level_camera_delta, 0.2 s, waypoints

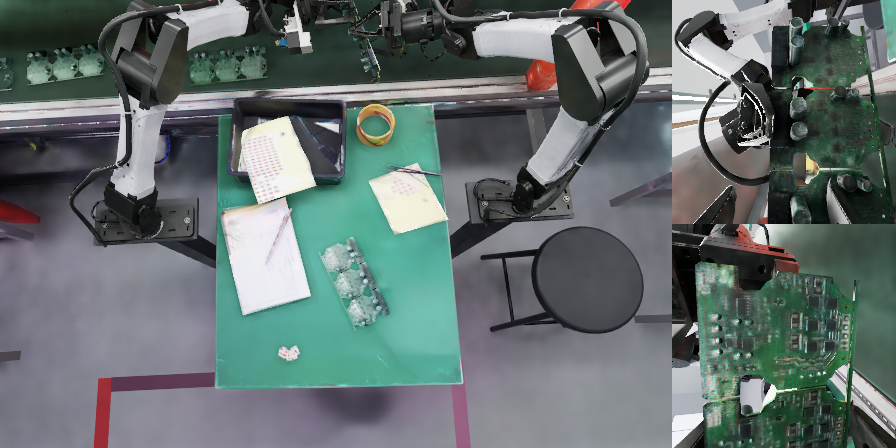R 41 744 559, -95 31 4, 31 92 26, 82. L 14 705 595, 94 1 -33, 4 99 16, 57. Camera 889, -1 97 23, 100 1 0

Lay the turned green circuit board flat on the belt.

R500500500500500500489 L505505510499496501501
